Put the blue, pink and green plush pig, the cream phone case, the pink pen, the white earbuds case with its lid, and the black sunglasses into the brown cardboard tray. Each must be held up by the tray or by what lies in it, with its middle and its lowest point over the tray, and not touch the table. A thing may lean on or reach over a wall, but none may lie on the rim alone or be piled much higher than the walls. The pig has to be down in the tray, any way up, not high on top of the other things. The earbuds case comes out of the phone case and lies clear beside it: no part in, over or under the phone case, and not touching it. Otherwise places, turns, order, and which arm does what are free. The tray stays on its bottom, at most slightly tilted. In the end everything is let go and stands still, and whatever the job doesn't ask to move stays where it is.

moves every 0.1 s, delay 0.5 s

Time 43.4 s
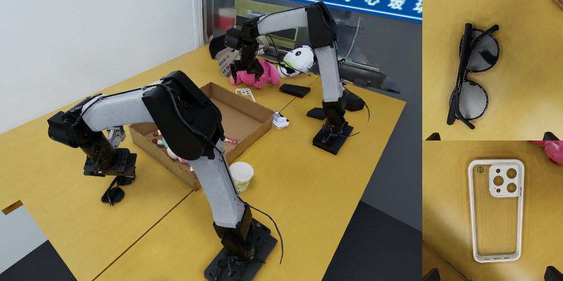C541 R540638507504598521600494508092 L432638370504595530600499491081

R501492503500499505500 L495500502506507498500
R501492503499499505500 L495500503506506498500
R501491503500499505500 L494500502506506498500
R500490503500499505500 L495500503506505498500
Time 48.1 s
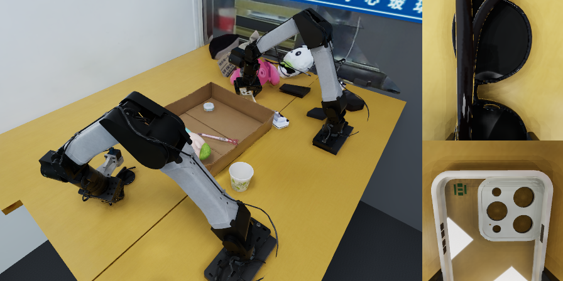C541 R542661512499598519600499510074 L425660371510593536597499474054

R495427493502492501500 L507429527502503502500
R497438491502493502500 L506439525503503504500
R500457492501495501500 L505455516503501504500
R502479491500497500500 L501472503503499502500
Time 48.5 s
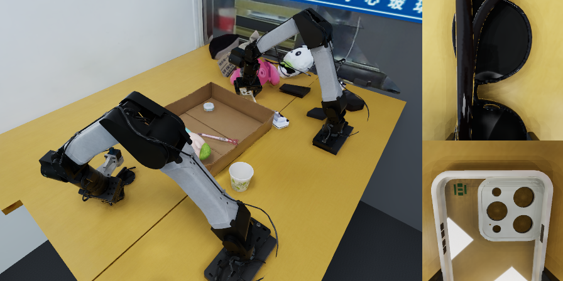C541 R542658512500598518599498510074 L426658370514593534597495474054

R501490492499497499500 L497481498502498502500
R498490494 L495482499503498503500
R497489495 L493482500503499504500
R496489497 L492482500503499504500
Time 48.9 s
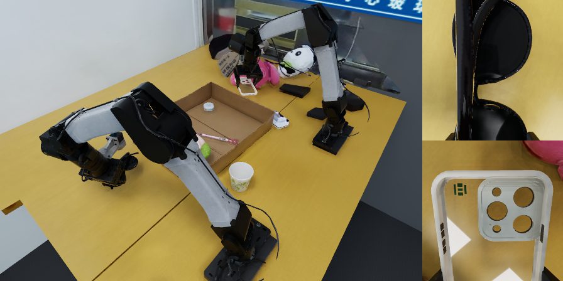C541 R541644513498598521599500513074 L429647378514593534595497469054

R496489499 L493484501503499504500
R497490501502500503500 L496489502503500503500
R498492502 L500496502
R498496501 L501501502
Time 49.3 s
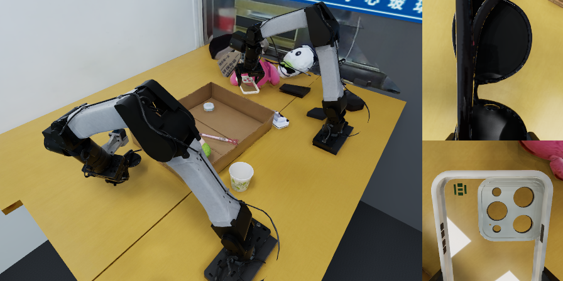C541 R542644511500598518599497515074 L430645377515593533595495470054

L501503502
R499502501 L500503501
R499502501 L500503501
R499502501 L500503500
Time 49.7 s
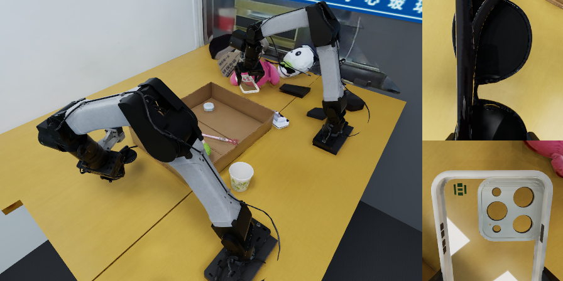C541 R541641511498598520599499516074 L428641377512593535596499471054

R500502501 L500503500
R500502500 L500503500
R500502500 L500503500
R501502500 L500503500
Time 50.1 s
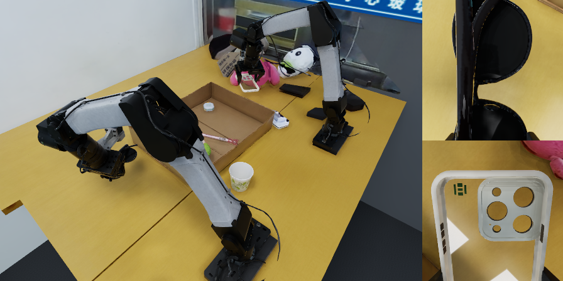C541 R541640511498598520599499516074 L428641377512592536596499471054

R501502500 L500503500
R501502500 L500503500
R499490494500497499500 L508493514500501499500
R497477489500493499500 L517483528500502499500
R493473480500491500500 L523480538
R493472474500491500500 L527478546501502500500
R495475469499492499500 L527478544501501500500
R498482477499494499500 L517479528
R498486477500496499500 L515478528501498502500
R498489475500496499500 L517479531501498502500
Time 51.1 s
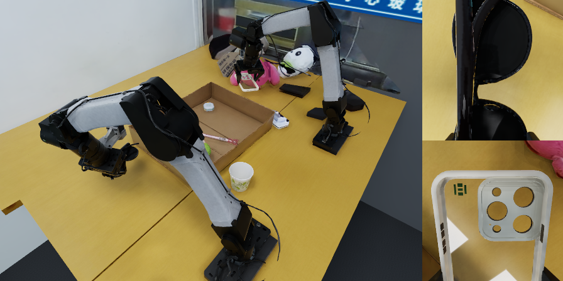C541 R538636508496598520598499521074 L432640384514592536595498468054

R495488469500496500500 L521478538501498502500
R498490476 L517480531501499503500
R500493477500499499500 L516481531502498503500
R500495476500500499500 L515481531501497503500
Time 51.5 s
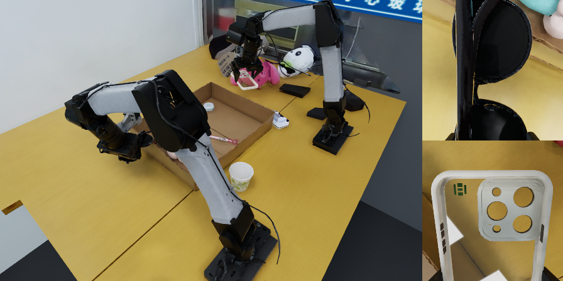C541 R536632500495598519596499528074 L439638394517592535594496466054

R499496471500499498500 L516480538502497504500
R500496476 L513482532502498504500
R501497477501499498500 L514487532501498504500
R502498477501499498500 L513490532500497503500
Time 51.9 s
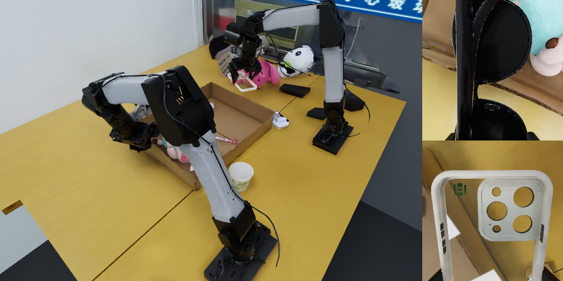C541 R532629492493598519594500533074 L446636404519592535593494464054

R500498472501499498500 L515489539500497503500
R502498478 L511494532500498503500
R502501479502499498500 L514502531498498502500
R502504480502499498500 L514506530497497501500
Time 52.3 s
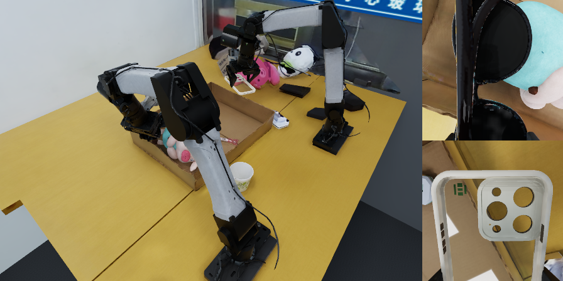C541 R529629484492598518593501537074 L453633413519592536593495463054

R500505475502497498500 L515504537498497502500
R500504481502498499500 L513503530498498502500
R499508483502498499500 L515504530498498502500
R499513484502498499500 L514506531498498502500
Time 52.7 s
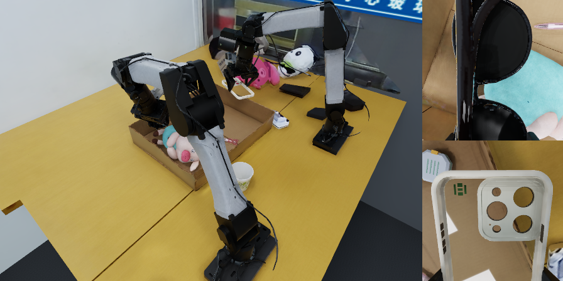C541 R526628476491598517591501540074 L459629423518591538593497462054

R497517479503496499500 L516509537498498502500
R498514484503497499500 L514509529498498502500
R497519488503497500500 L516514527498499502500
R498524492503497500500 L514516528498498502500
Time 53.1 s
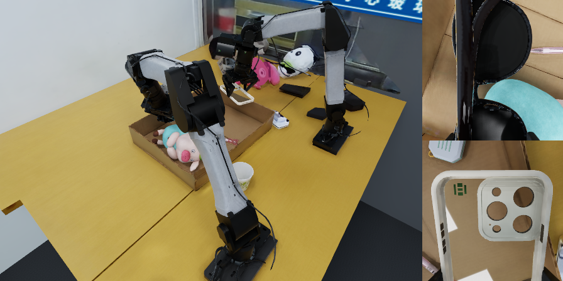C541 R525630467492598516589500545074 L464630434518591538592497462054

R498532490503496499500 L514519536499499503500
R498524493503497499500 L511516529499499503500
R497527496502496499500 L511524524499499503500
R497533499502496499500 L508529521500499503500
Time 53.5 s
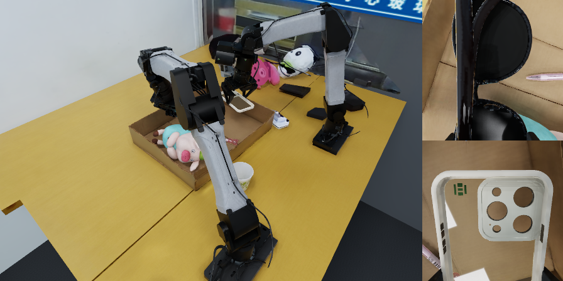C541 R523634460490598516587501550074 L470633442520591537592496461054

R500541500502495498500 L505534524501499504500
R501535499502495497500 L504533520500499503500
R500530500502496498500 L504536514499499503500
R498524501502497499500 L501532509500499503500
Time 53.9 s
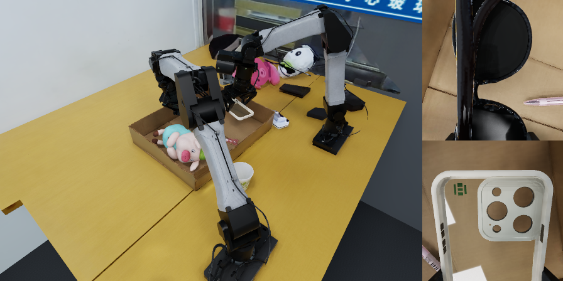C541 R522640457488598516585502553074 L476638450521591536591495459054

R500524501502497498500 L499530507500499503500
R503524501502498497500 L498526508501499504500
R504522501502498497500 L498522509501499504500
R505519502502498497500 L499520507501499504500
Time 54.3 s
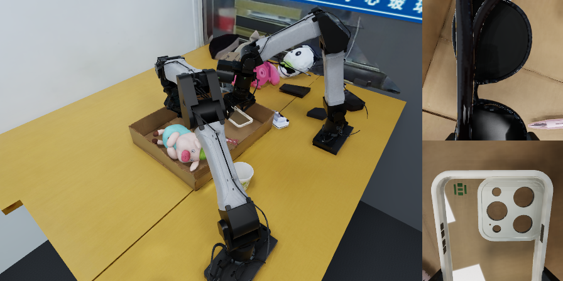C541 R522647457489598515583501555074 L477645454521591536591495458054

R504519502502498497500 L499518506500499503500
R505520502502498497500 L500518505500499503500
R506521502502499496500 L499518505500499503500
R507520502502499496500 L500517504499499503500
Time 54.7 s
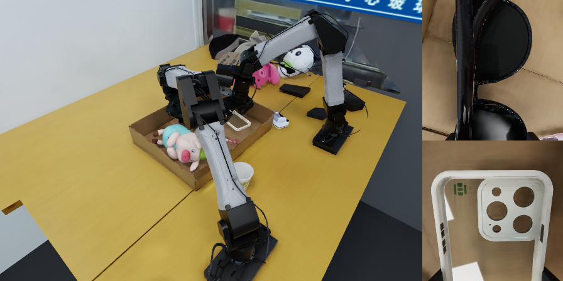C541 R521651456487598516583502556074 L477652454521591536591496458054

R506518502502499496500 L500516504499499503500
R506517502502499496500 L500515504499499503500
R506516502502499496500 L500515504499499503500
R507515502502499496500 L501514503499499503500
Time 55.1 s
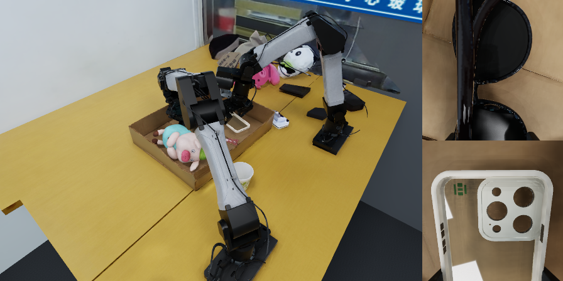C541 R521654456487598516582502557074 L477654455521591537591496458054

R508514502502499496521 L501514503499499503521
R508513502502499496521 L501513502498499503521
R508513502502499496515 L501510503499499503514
R508513502502499496500 L501510503499499503500
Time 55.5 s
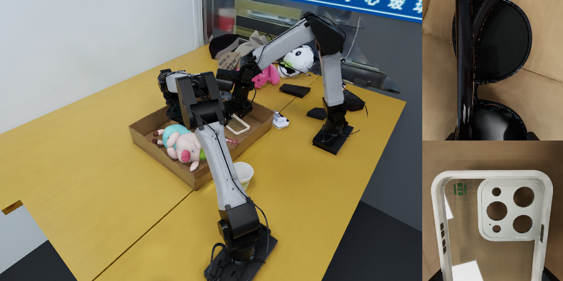C541 R520655456487598516582502557074 L477655455521590537591497458054

R508511502502499496500 L501510502
R505507502501499497500 L500508501
R502502501 L499506499
L498502499
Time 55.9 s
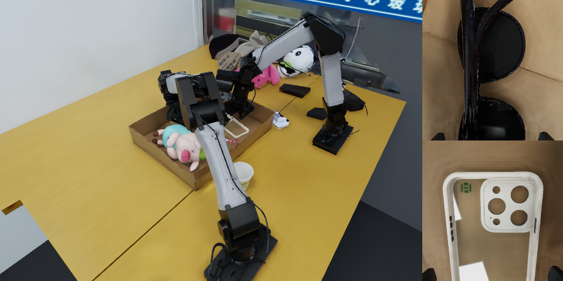C541 R521656457487598516582502557094 L477656455520591538591498458074

hold
hold
hold
R500487500501497501500 L500480499
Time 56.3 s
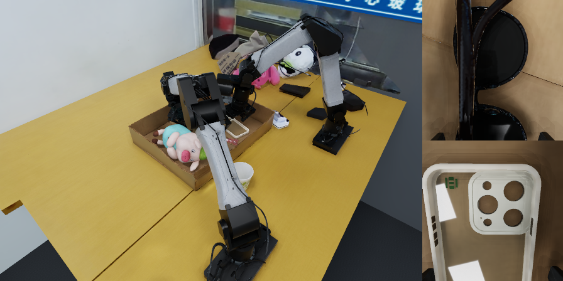C541 R522658457490598517582499558094 L478659456518591537591499459074

R500474500501493501500 L500460499
R503461500502486503500 L500449496499491499505
R505448499503480505500 L501443496501484500505
R511435498504477508500 L505442484500477500508
R518433497504475507500 L508433479501475500505
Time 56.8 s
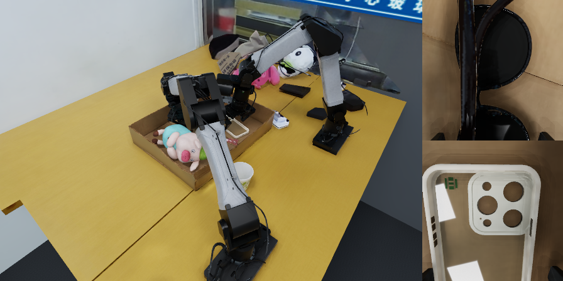C541 R523658457490598517581498559094 L478658456518591536591499459074

R529435495503475504500 L510423472503473501507
R536438494503475502500 L510420468504473502505
R541439493502476501500 L511423459503473501507
R543439491501477501500 L512427455503474501500
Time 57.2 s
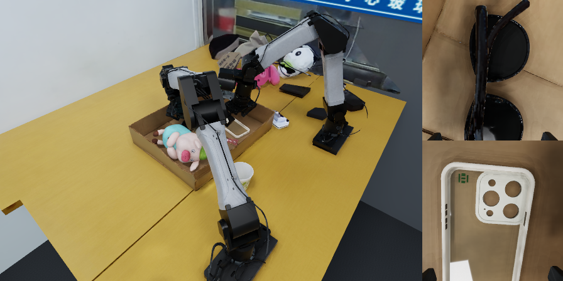C541 R523648457484597518572499570094 L477650454514592536595497470081

R541442491500479502500 L513434453502477501505
R538443490499481502500 L513440453501479500500
R527459492498487502500 L509458467501486500500
R517476495497492501500 L505475479500491500500
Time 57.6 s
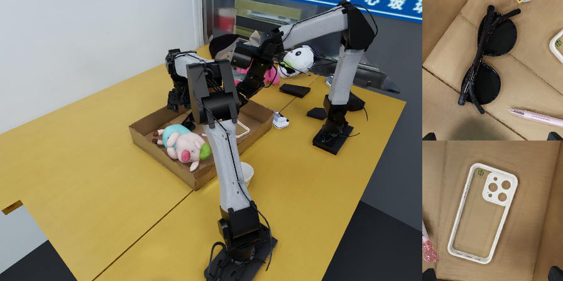C541 R531628456475595518553498585094 L481631445503592539600499494089

R510490496497496500500 L502489488499495500500
R505494497497498500500 L502493492
R502492497497499502500 L502492494
R501492497497500502500 L502491495
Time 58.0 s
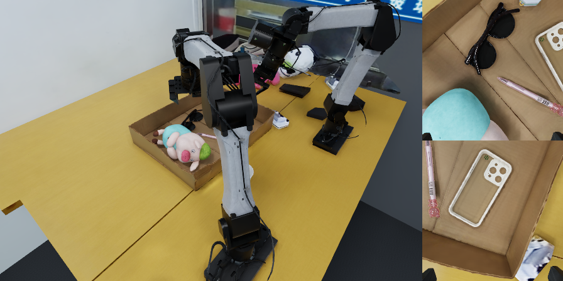C541 R541612454469594515537497593094 L484613434495591541599499514094

R500492498497500503500 L502491496
R499492499498500503500 L501491497
R500494499 L501491499
R500496499 L500493499
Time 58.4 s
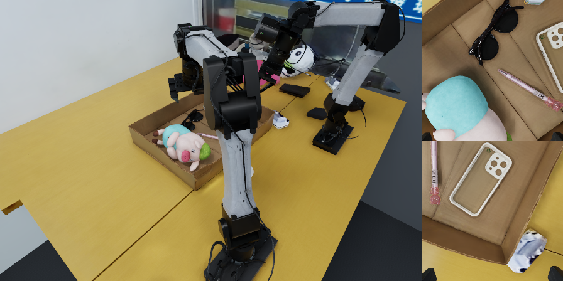C541 R544611453472595514533496594094 L484613431494592539598498519094

R500498500 L500496500
hold
hold
hold
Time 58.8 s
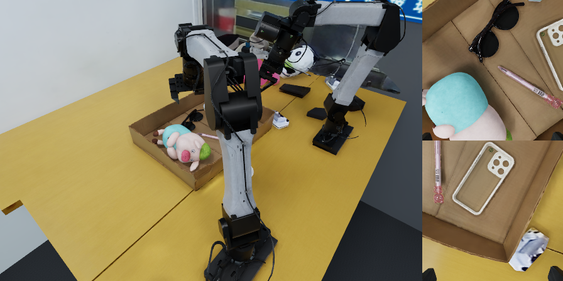C541 R544610453470595512533499594094 L484612430494592539598499519094

hold
hold
hold
hold
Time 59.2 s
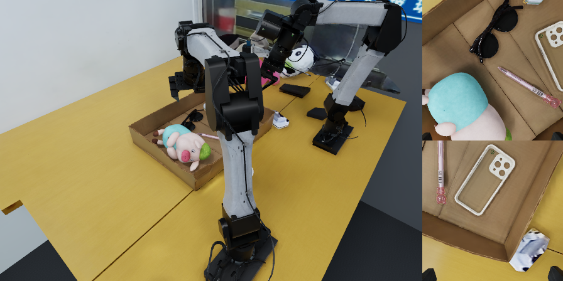C541 R544609453469594512533499594094 L485610430493592540598499519094

hold
hold
hold
hold
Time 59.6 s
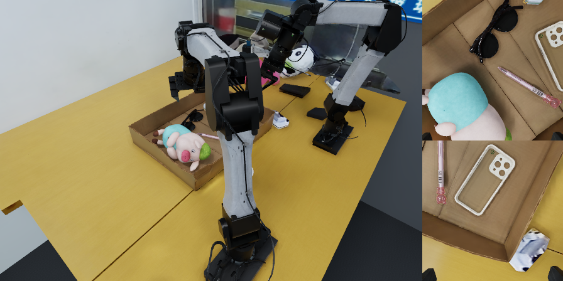C541 R544609453469594512533499594094 L485610430493592540598499519094

hold
hold
hold
hold
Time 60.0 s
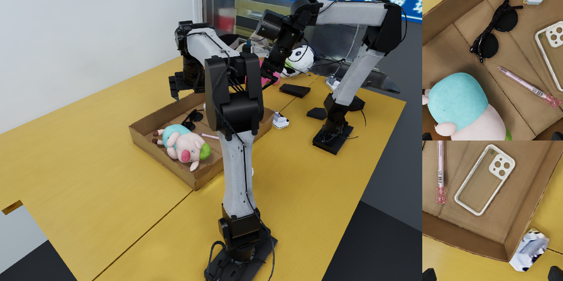C541 R544609453469594512533499594094 L485610430493592540598499519094

done
